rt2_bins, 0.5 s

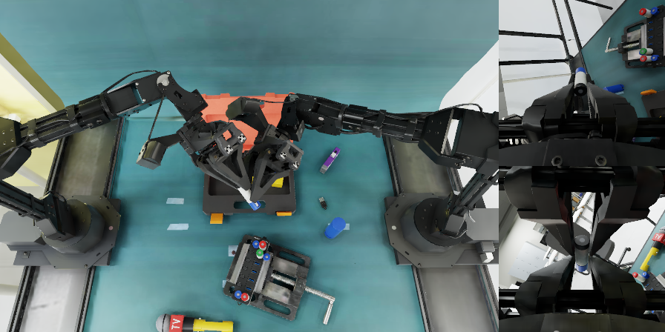R -11 -4 336, -90 43 -4, 27 48 -83, 15. L 5 16 351, -64 -57 -52, 26 47 -84, 16. Camera -202 -7 873, 42 1 -91, 0 -100 -2

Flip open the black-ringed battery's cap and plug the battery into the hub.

0 128 128 128 128 128 128 160 128 128 128 128 128 128 255
